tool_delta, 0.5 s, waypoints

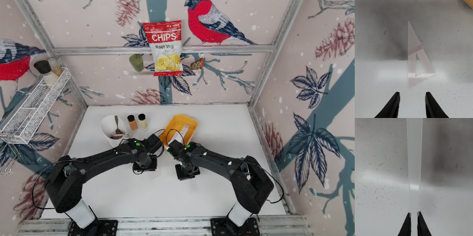R 37 831 337, -2 100 3, 98 1 22, 10. L -148 817 375, 5 99 16, 100 -6 5, 34. Camera 892, -1 76 65, 100 1 0

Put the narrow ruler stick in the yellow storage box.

R501531452500498503490 L510500515504506504501
